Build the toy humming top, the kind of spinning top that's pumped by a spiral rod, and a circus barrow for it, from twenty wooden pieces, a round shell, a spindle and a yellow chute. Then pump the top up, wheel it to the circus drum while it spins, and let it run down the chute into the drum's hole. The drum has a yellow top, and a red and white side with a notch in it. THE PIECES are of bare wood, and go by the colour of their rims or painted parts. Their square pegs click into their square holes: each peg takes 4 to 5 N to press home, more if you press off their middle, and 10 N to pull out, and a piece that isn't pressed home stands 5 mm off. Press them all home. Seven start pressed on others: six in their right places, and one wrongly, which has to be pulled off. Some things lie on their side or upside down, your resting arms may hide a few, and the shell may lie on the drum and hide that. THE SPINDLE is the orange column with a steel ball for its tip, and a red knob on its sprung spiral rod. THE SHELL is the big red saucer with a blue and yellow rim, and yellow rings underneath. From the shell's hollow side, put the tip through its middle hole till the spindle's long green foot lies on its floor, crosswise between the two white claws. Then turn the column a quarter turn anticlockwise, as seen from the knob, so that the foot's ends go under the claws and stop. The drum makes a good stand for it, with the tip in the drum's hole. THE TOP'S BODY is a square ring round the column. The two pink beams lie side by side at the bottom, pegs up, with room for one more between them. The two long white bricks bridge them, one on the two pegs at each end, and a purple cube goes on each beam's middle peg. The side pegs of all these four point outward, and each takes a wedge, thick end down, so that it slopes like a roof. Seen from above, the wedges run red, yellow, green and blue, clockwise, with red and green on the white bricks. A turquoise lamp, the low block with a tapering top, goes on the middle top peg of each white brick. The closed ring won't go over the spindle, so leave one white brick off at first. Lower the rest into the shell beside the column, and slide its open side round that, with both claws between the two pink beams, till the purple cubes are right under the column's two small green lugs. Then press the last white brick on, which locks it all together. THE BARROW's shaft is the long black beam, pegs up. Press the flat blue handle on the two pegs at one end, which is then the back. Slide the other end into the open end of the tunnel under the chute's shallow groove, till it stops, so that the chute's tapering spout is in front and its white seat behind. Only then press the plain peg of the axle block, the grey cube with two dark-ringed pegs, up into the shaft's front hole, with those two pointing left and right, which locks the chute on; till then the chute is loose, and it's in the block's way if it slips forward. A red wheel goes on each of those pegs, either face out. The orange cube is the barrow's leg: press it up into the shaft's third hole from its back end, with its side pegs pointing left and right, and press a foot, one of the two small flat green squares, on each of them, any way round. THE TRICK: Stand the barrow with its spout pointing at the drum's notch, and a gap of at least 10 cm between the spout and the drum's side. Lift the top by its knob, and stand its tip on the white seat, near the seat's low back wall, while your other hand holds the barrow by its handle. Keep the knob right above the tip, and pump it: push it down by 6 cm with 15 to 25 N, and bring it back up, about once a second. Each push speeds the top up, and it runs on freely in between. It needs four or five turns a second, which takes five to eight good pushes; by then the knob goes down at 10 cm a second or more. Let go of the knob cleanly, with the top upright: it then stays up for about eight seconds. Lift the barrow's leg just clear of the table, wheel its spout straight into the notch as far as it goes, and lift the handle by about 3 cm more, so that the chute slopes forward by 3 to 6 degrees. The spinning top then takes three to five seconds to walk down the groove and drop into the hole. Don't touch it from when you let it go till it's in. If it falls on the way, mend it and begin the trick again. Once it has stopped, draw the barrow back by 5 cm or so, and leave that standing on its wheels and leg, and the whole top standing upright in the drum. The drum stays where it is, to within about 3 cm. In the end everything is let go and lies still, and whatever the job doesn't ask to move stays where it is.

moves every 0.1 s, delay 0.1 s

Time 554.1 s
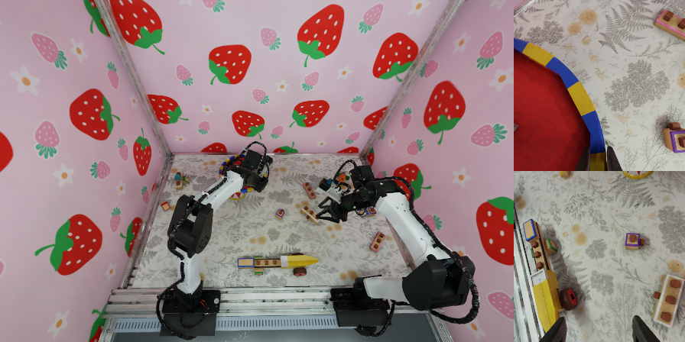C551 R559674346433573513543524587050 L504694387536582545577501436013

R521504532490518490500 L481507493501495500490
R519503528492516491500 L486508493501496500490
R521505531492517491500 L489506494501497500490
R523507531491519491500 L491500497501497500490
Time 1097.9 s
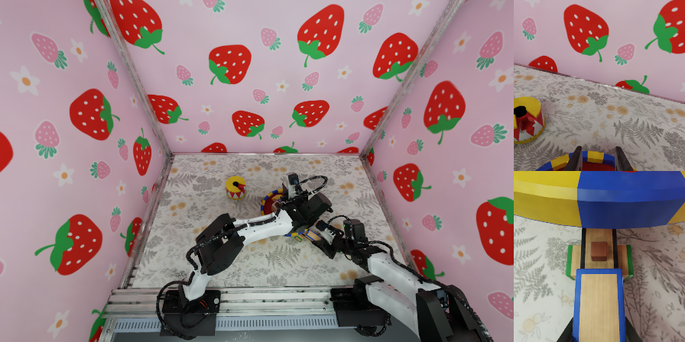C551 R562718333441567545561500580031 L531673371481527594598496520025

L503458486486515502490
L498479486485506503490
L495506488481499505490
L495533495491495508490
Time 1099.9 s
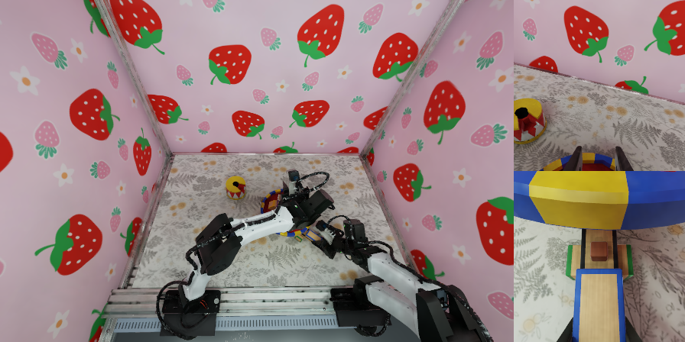C551 R562718333441567545561500580031 L530667371478522595596490525025

L500513494475514509490
L502485490478516507490
L503457485487515502490
L498478486485506502490
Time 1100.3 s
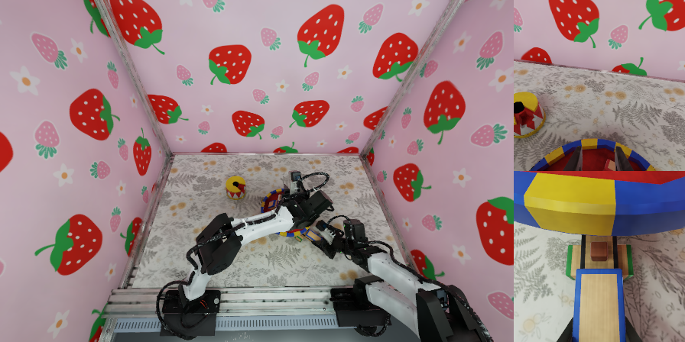C551 R562718333441567545561500580031 L532669370487534593599498515025

L496505488481499505490
L496533496491495508490
L495559498500495512490
L489570498506496513490
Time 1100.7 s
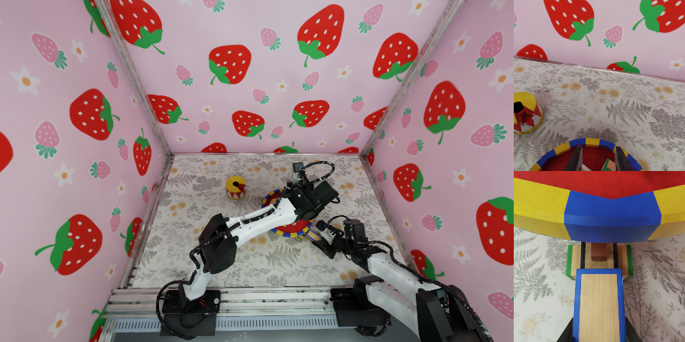C551 R562718333441567545561500580031 L533664371484536592598495519025

L490577497507499513490
L494570496499503513490
L497541495486509511490
L500513495475514509490
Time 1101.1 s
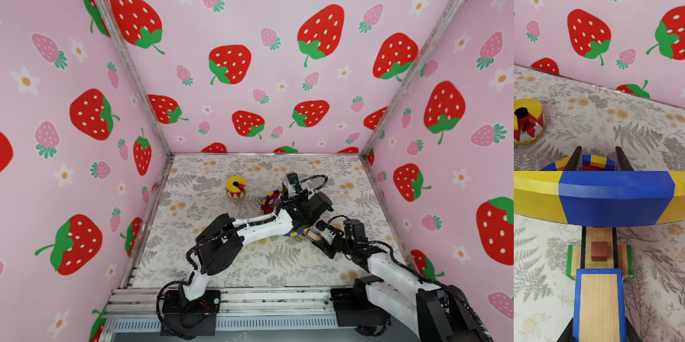C551 R562718333441567545561500580031 L530671371478522595597491524025

L505483494478516507490
L510453494487514502490
L505462493492510501490
L499478492494508503490
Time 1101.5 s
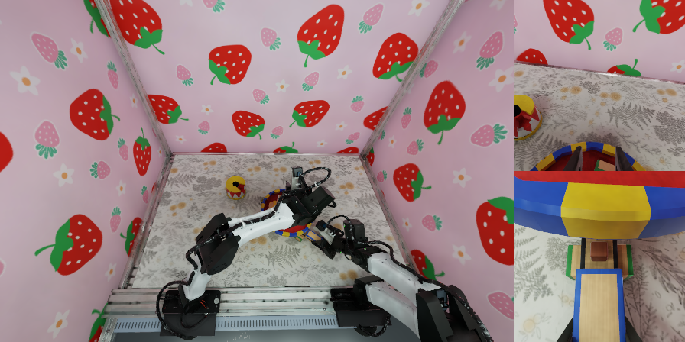C551 R562718333441567545561500580031 L535663371489535593599496513025

L495493492495506504490
L495498493495504504490
L495498494496504503490
L495497494497503502490
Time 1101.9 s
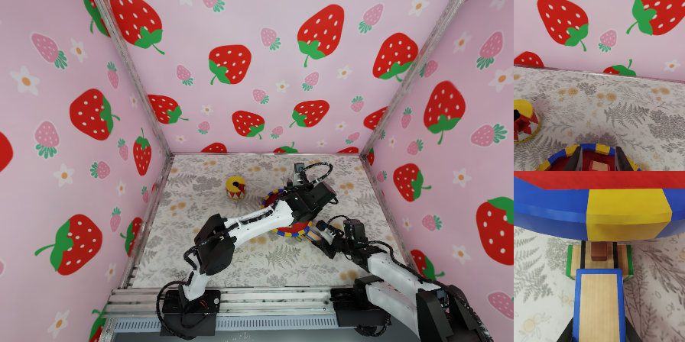C551 R562718333441567545561500580031 L535663371490537592599499511025

L495495495498503501490
L496496496
L497501498
L500504500
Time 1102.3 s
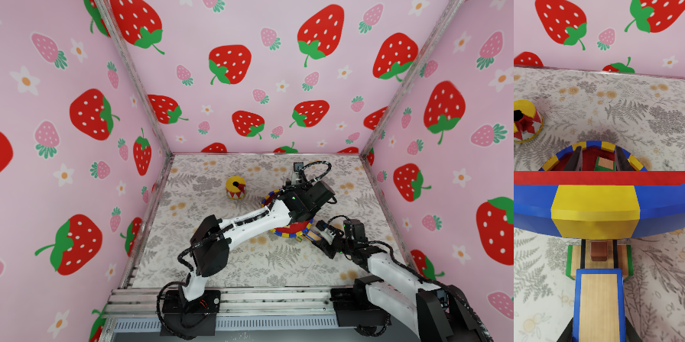C551 R562718333441567545561500580031 L533660369493538592600499508025

L501506500
L501504501
L501503501
L501503501
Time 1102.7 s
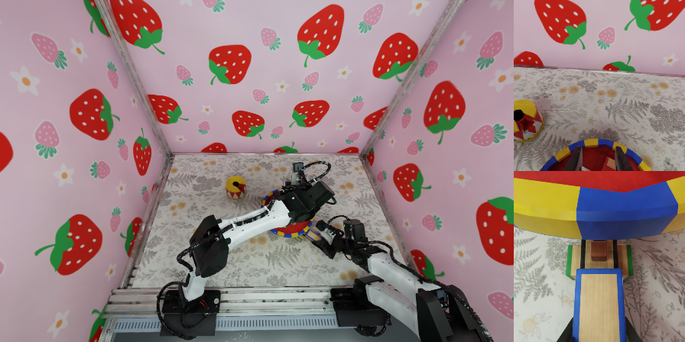C551 R562718333441567545561500580031 L533661369493539592600500508025

L501502501
L501502501
L501502501
L501502501
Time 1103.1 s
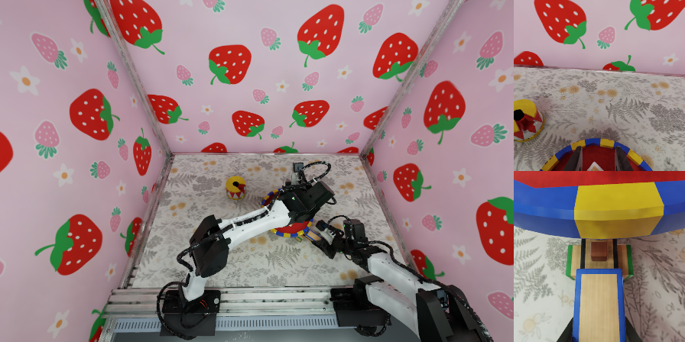C551 R562718333441567545561500580031 L533661369493539592600500508025

L501502501
L501502501
L501502501
L501502501
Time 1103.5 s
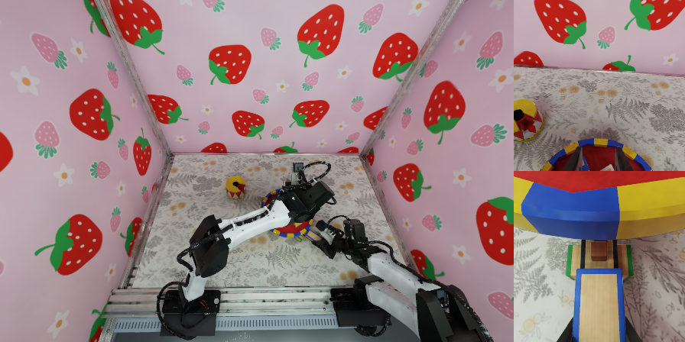C551 R562718333441567545561500580031 L533661369493539592600500508025

L497516497493495502490
L494531493487491504490
L494542496495490506490
L493546499506491507490
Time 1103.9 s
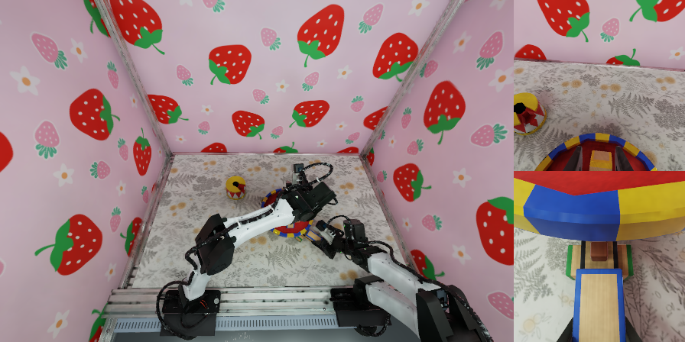C551 R562718333441567545561500580031 L534667370487543589599502513025

L489548500512494507490
L492553500512497507490
L495529499498503504490
L498505499485508501490
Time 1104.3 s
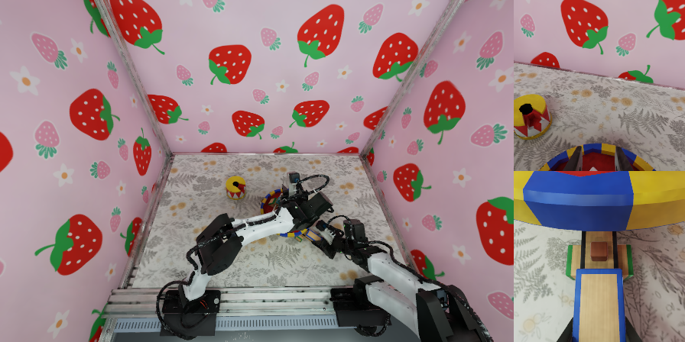C551 R562718333441567545561500580031 L529673370479526594597498523025

L504478494484513500490
L505449490491513498490
L502466490490505499490
L500492492485497501490
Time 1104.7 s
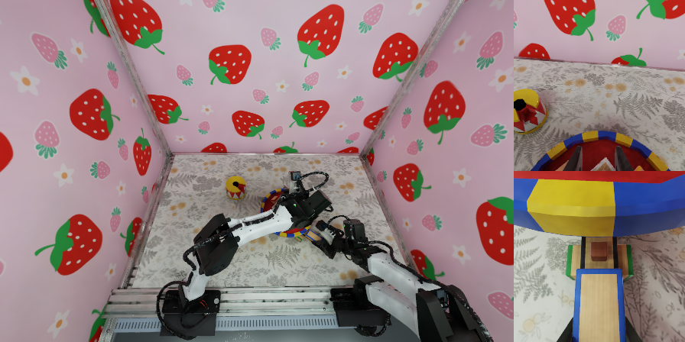C551 R562718333441567545561500580031 L532668369488539592599502512025

L499519499494494504490
L497545502504493508490
L491558500510495510490
L491564500510498509490
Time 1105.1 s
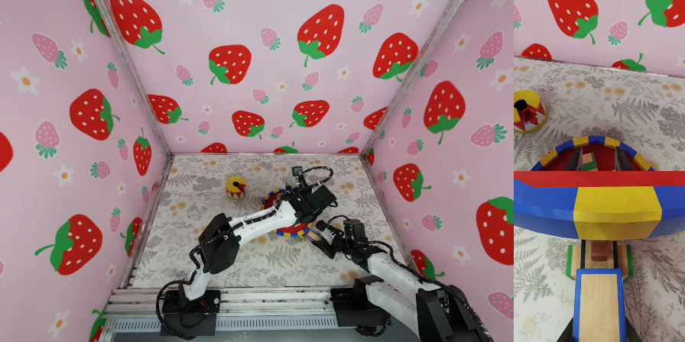C551 R562718333441567545561500580031 L531668371481532593598497521025

L495536498496504506490
L499508497483510504490
L505481492482514504490
L506451489490513500490
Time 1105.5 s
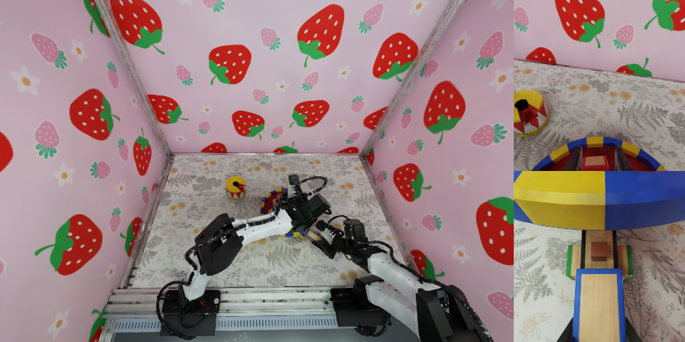C551 R562718333441567545561500580031 L531674370484535593599501516025

L502469490489505500490
L499495491484498502490
L498521498493494505490
L497547501503494508490
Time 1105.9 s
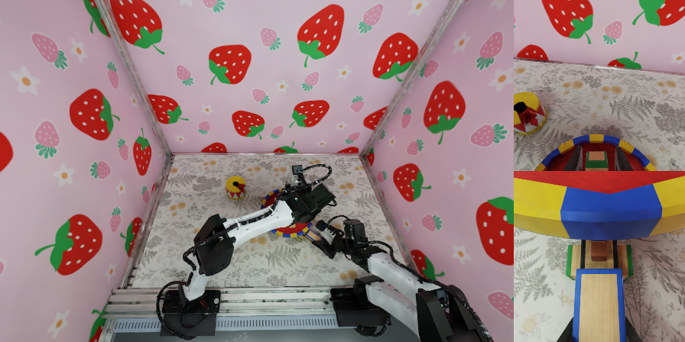C551 R562718333441567545561500580031 L534665369487541590599499514025

L491559500510495510490
L491565500510497509490
L495536498496504507490
L499508497483510504490
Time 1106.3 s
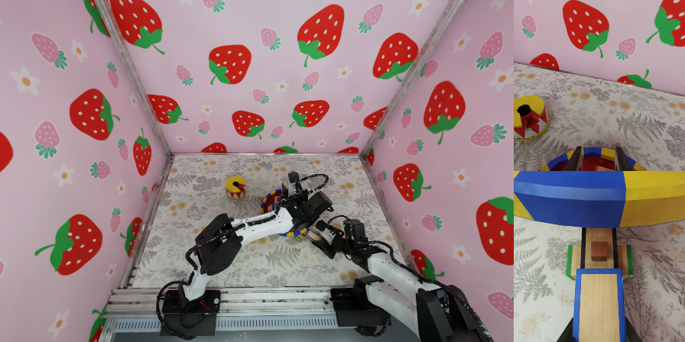C551 R562718333441567545561500580031 L529672371478524594597495524025

L505481492482514504490
L506450488490513500490
L502467490489505500490
L498493491484498502490
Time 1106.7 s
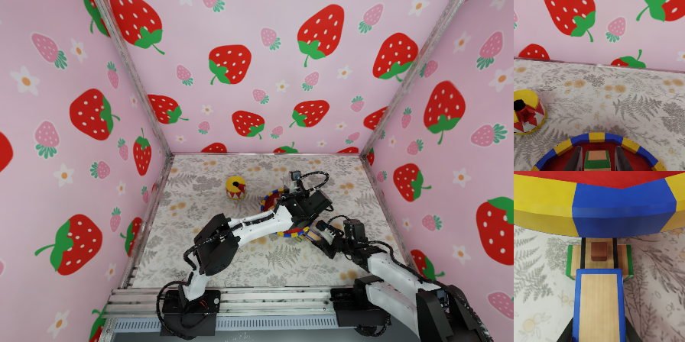C551 R562718333441567545561500580031 L532668369488538592599501513025

L497521498493494505490
L497546501504494508490
L492559500510495510490
L492564500510498509490
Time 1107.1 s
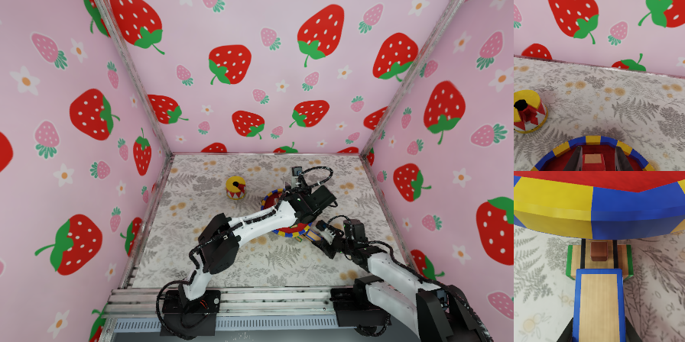C551 R562718333441567545561500580031 L532668370483535592598498519025

L496536499496504506490
L499507497483510503490
L504480492482514503490
L506450489490513500490
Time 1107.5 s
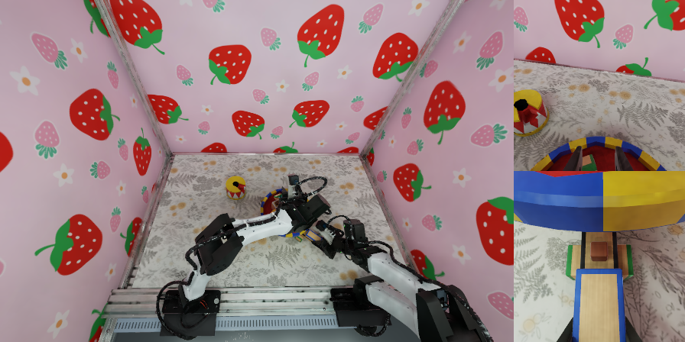C551 R562718333441567545561500580031 L531674370483532593598500518025

L502467490489505500490
L499493492485497502490
L497520498494494505490
L496544501504493508490
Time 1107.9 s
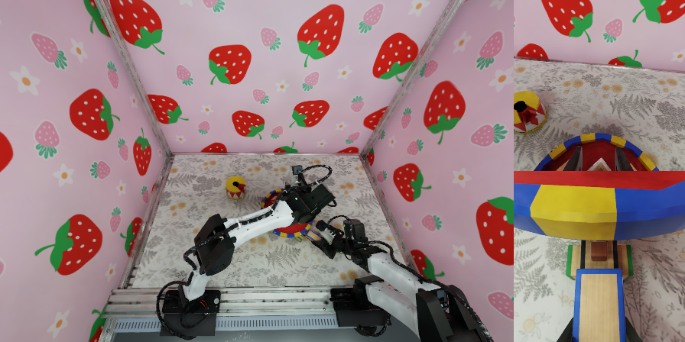C551 R562718333441567545561500580031 L533666369488541590599500514025

L490555500510495509490
L491561500511498508490
L495532499497504505490
L499502498484509502490
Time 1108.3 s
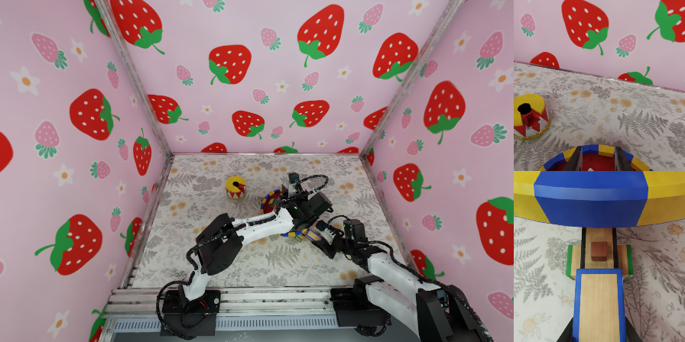C551 R562718333441567545561500580031 L529673370479525594597496523025

L506475493483513502490
L507447489490513499490
L502470489489505500490
L498497491484498502490
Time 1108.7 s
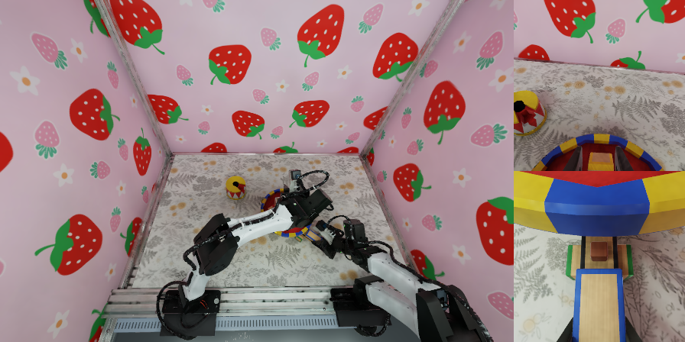C551 R562718333441567545561500580031 L532669369487537592599501513025

L497523497494494505490
L497547501504494508490
L492558500510495510490
L493564500510498509490
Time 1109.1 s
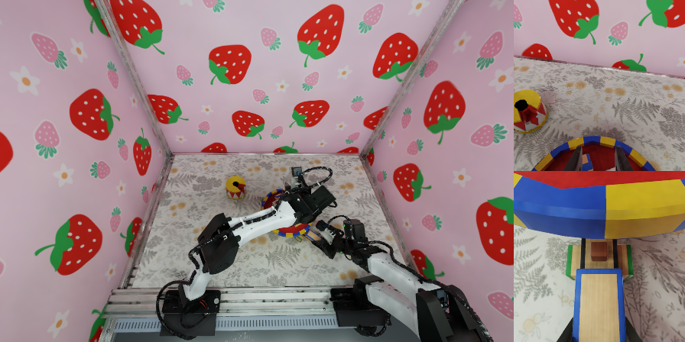C551 R562718333441567545561500580031 L532668370483535592598498519025

L496534499496504506490
L499506497483510503490
L508477496482514503490
L513446497490513499490
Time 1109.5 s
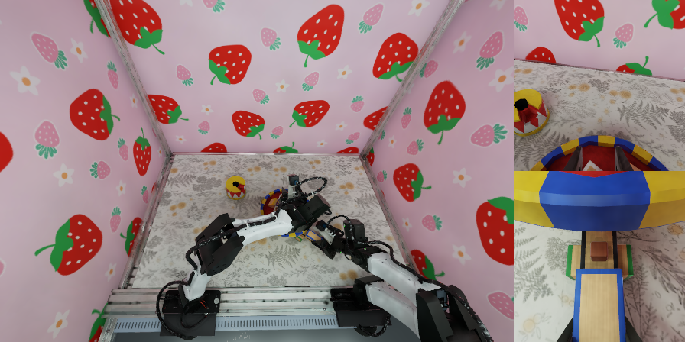C551 R562718333441567545561500580031 L531674370484535592599501516025

L508450497496509498490
L502465496498506499490
L497479495498503500490
L497484496
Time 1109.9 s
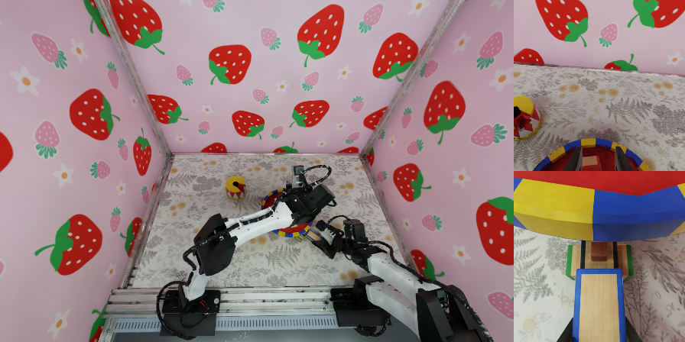C551 R562718333441567545561500580031 L534666370490538592599501510025

L497483497
L498483497
L498484498
L498486498
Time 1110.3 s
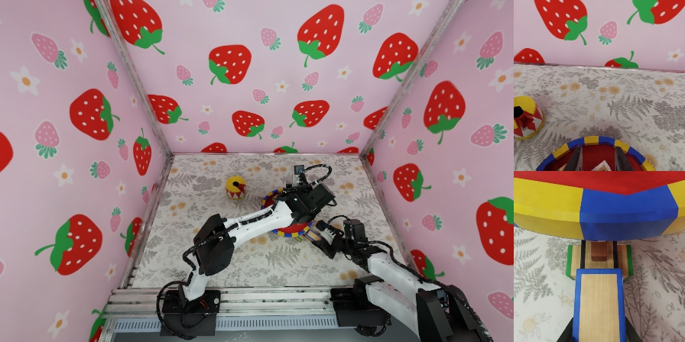C551 R562718333441567545561500580031 L534664369491539592600501509025

L499490499
L499496500
hold
hold
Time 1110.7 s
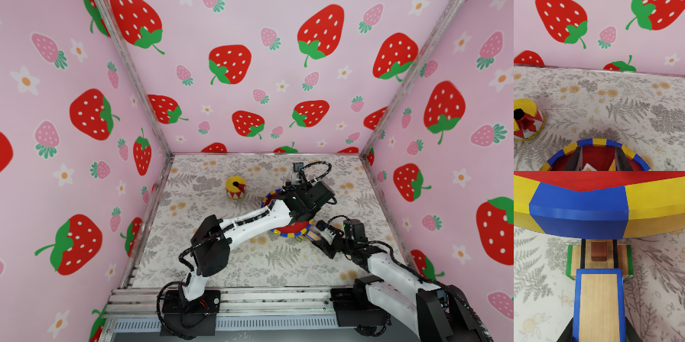C551 R562718333441567545561500580031 L533661369492539592600500509025

hold
hold
hold
hold
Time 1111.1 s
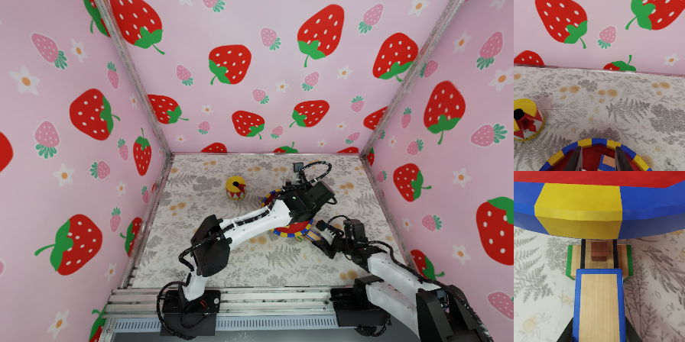C551 R562718333441567545561500580031 L533661369492539592600500509025

hold
hold
hold
hold
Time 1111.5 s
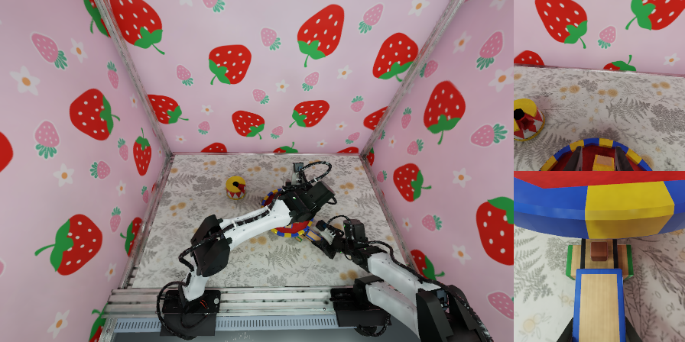C551 R562718333441567545561500580031 L533661369492539592600500509025

hold
hold
hold
hold
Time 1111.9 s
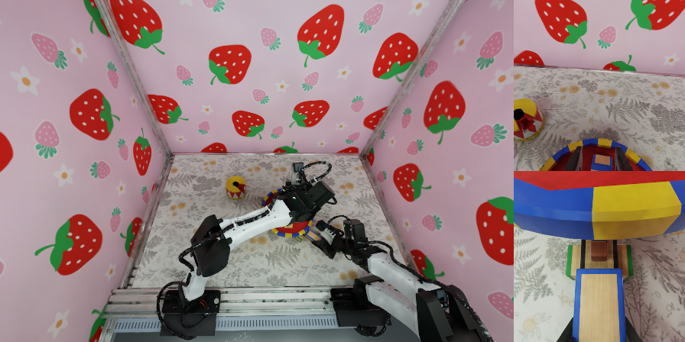C551 R562718333441567545561500580031 L533661369492539592600500509025

L497516496494496502490
L493531492487492504490
L495543496495491506490
L497554501505492508490
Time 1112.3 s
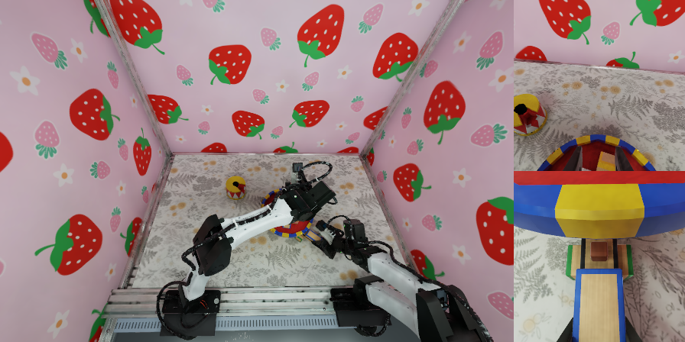C551 R562718333441567545561500580031 L533664369488543590599500513025

L494558501511494509490
L494562501512496509490
L498538499498503506490
L501512498485508503490
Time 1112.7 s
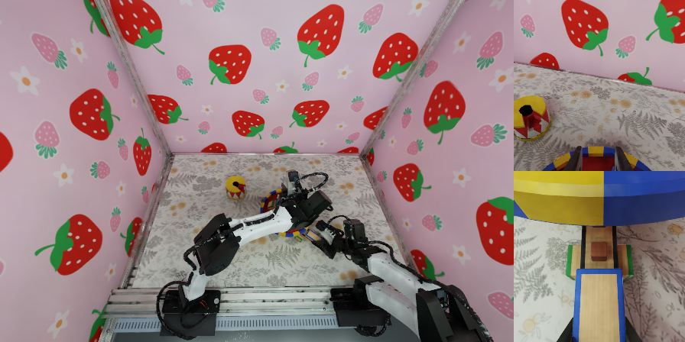C551 R562718333441567545561500580031 L529671370479526594597496523025

L507485493484513503490
L508456489490513500490
L504476489489505501490
L502503491484498504490
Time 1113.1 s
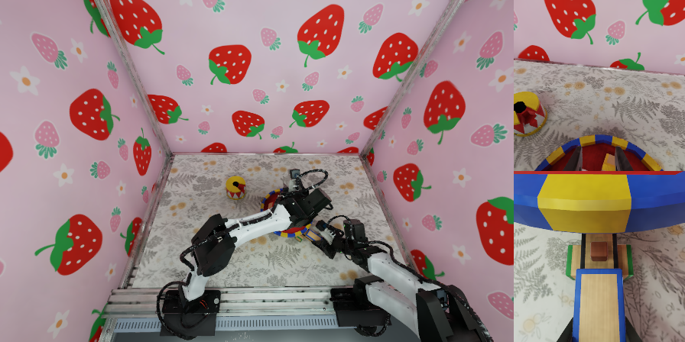C551 R562718333441567545561500580031 L531667369488537592599499513025

L501531498493494507490
L500557502503493511490
L494570501509495512490
L494575500509497512490
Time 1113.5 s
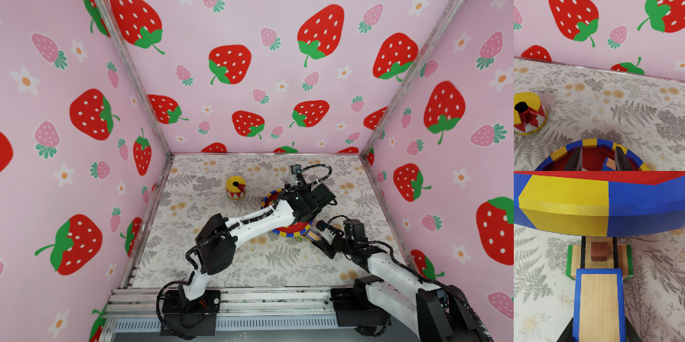C551 R562718333441567545561500580031 L530666371482531593598495521025

L498546498495504508490
L502518497482510506490
L507491492481514506490
L509460488489513502490
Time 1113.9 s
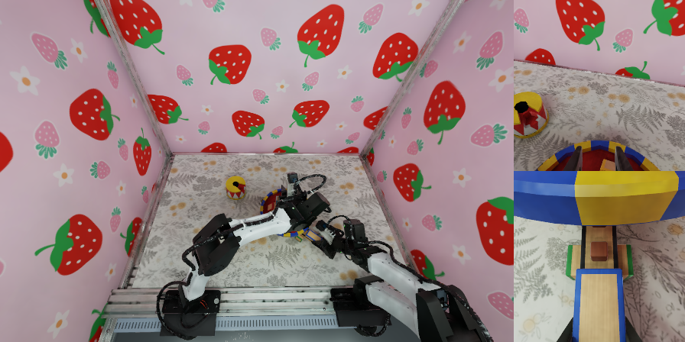C551 R562718333441567545561500580031 L530671370485534593599499516025

L504478489488505502490
L501505491483498505490
L500532497493494507490
L500557501503493511490
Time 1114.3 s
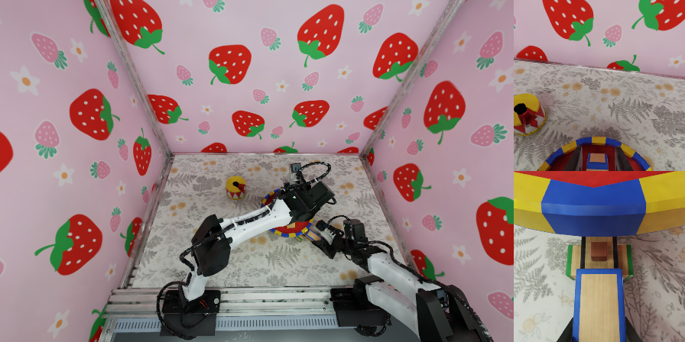C551 R562718333441567545561500580031 L533662369488541590599497514025

L494569500509495512490
L495575500509498512490
L498546498495504509490
L501517497482510506490
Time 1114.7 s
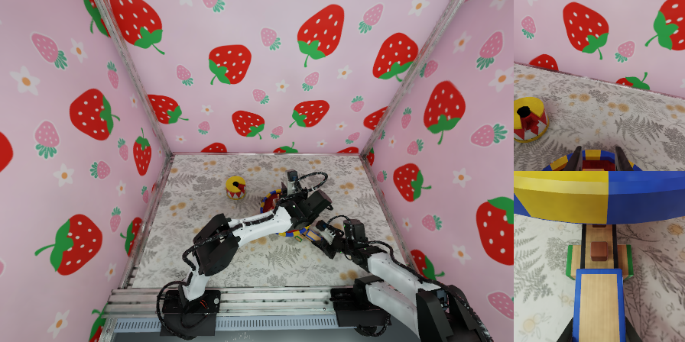C551 R562718333441567545561500580031 L529670371479525595597493523025

L507489492481514506490
L509459488489513502490
L504478489488505502490
L501505491484498504490
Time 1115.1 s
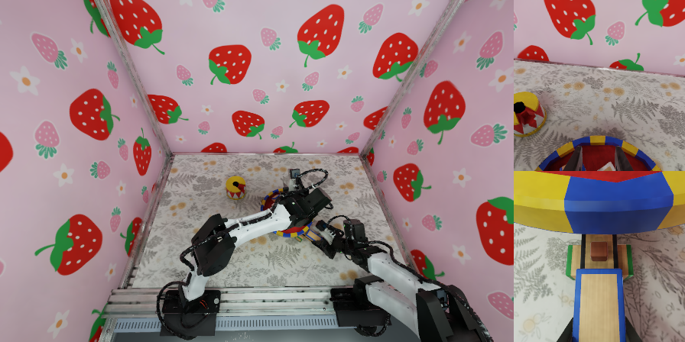C551 R562718333441567545561500580031 L531665369489538592599499512025

L500532498493494507490
L500558501503493511490
L495570500508495512490
L495575500509497512490
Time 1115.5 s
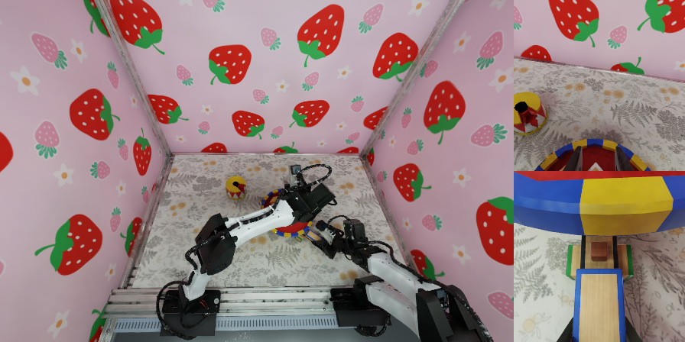C551 R562718333441567545561500580031 L531666371482531593598495521025

L498546498496504509490
L501517497483510506490
L507489492481514506490
L508459488489514502490
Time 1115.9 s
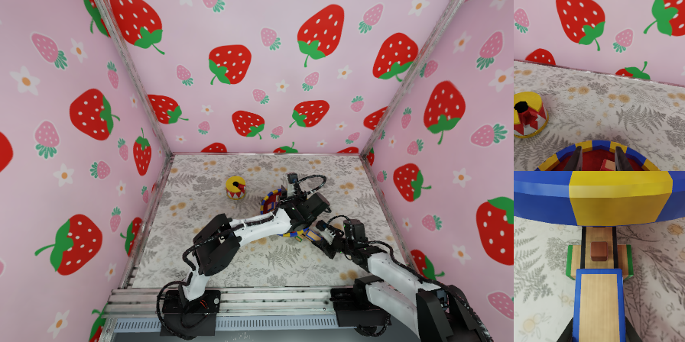C551 R562718333441567545561500580031 L531672370485534593599499516025

L504476489488505502490
L500503491484498504490
L500528498494494506490
L500554501503493510490
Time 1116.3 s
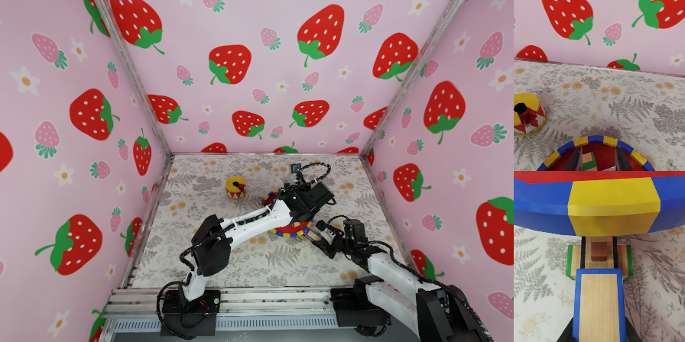C551 R561718333441567545561500580031 L533663369489541590599497514025

L495568500509495512490
L495572501510497511490
L497543498497503508490
L501513497483509505490
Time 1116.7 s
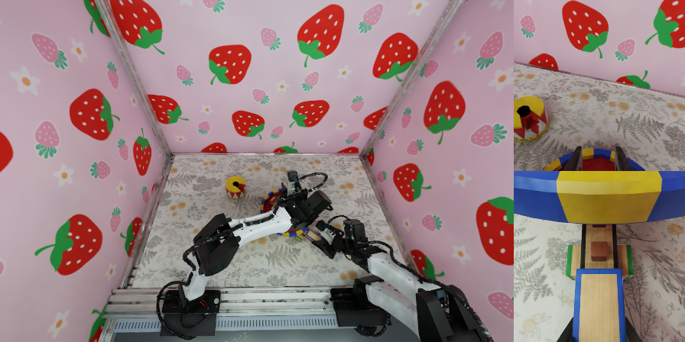C551 R562718333441567545561500580031 L529670371479525595597494523025

L507486492482513505490
L509457488489513501490
L504479489488505502490
L501506491483498505490
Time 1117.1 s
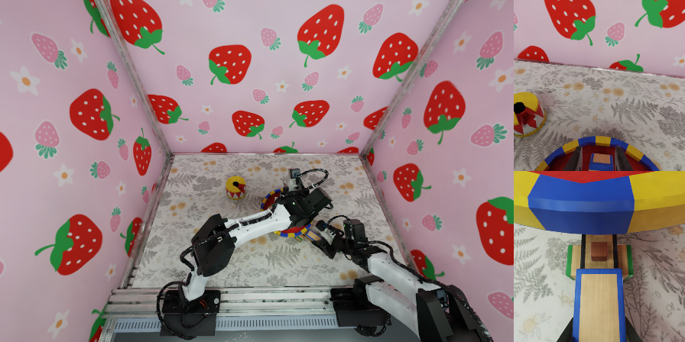C551 R562718333441567545561500580031 L531667369488537592599498513025

L500532498493494507490
L500556502503493511490
L494569500509495512490
L494574500510497511490
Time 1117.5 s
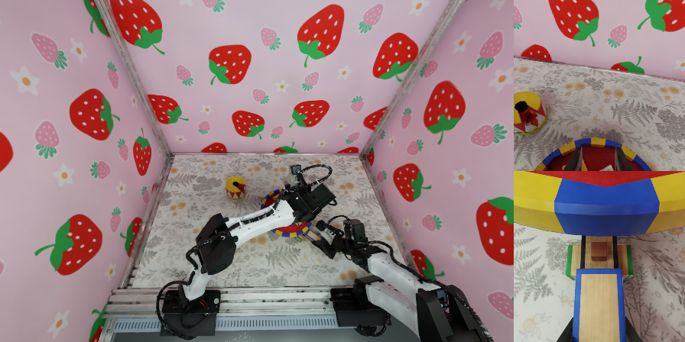C551 R562718333441567545561500580031 L531666371481531593598495521025

L497544498496504508490
L502515497483510506490
L511486496482514505490
L516455496489513502490
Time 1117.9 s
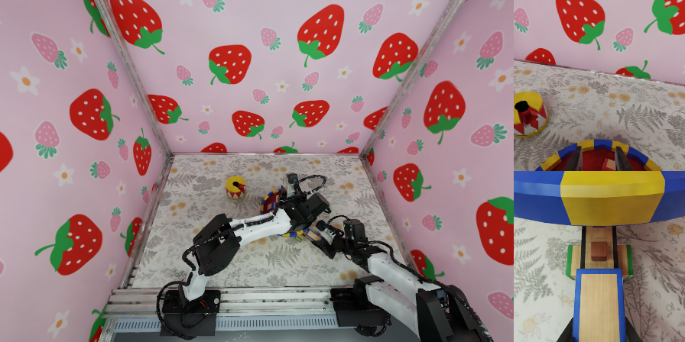C551 R562718333441567545561500580031 L531671370485534593599499516025

L511460497495509501490
L504475496497506502490
L499492495497504503490
L499497496497503503490
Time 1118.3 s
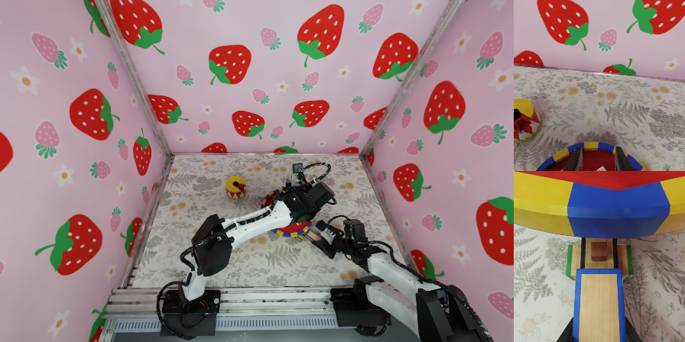C551 R562718333441567545561500580031 L534662370491537593599498510025

L499497496498502502490
L499496497
L499495497
L500494498
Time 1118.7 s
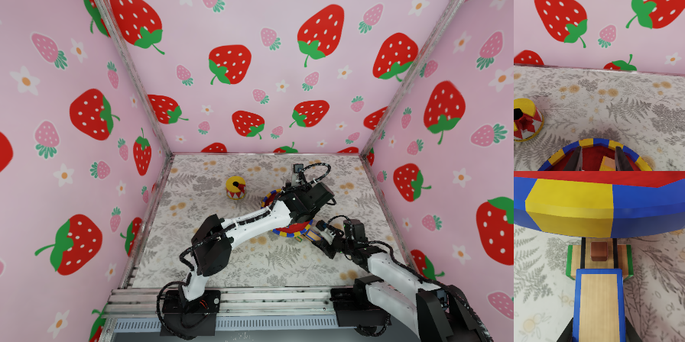C551 R562718333441567545561500580031 L533663370492538592600500509025

L500494499
L501495500
L501496501
L501498500
